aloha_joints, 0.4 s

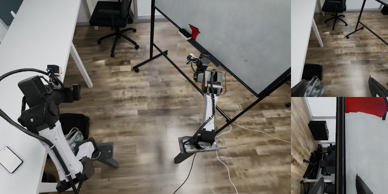R joints -12 152 95 54 11 -89, 656 -485 -1, 92 -39 -3, 3 -2 100, 45. L joints 21 55 95 -78 21 16, 207 329 330, 82 -6 -57, -7 -100 0, 91. Camera -183 23 896, 49 -3 -87, -7 -100 0
[0.372, 0.958, 1.654, -1.366, 0.366, 0.272, 0.99, -0.213, 2.646, 1.658, 0.951, 0.194, -1.558, 0.49]

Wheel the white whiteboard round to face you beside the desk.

[0.372, 0.958, 1.654, -1.366, 0.366, 0.272, 1.00, -0.181, 2.720, 1.791, 0.887, 0.108, -1.575, 0.31]
